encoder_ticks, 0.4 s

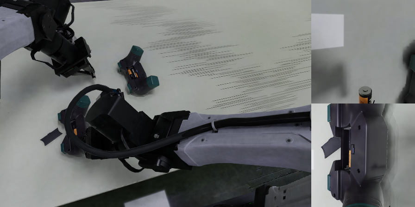R joints 53 97 49 -3 0 57, 246 23 60, 37 52 -77, 6 -84 -54, 37. L joints -26 143 125 -53 24 -38, 470 5 47, 9 -49 -87, 12 -86 49, 8. Camera 56 -9 562, 46 -24 -86, -25 -96 14
2655,3146,2604,2009,2048,2692,37,1754,3679,3468,1442,2321,1613,8

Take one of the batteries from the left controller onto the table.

2655,3146,2604,2009,2048,2692,31,1759,3699,3443,1470,2330,1609,0
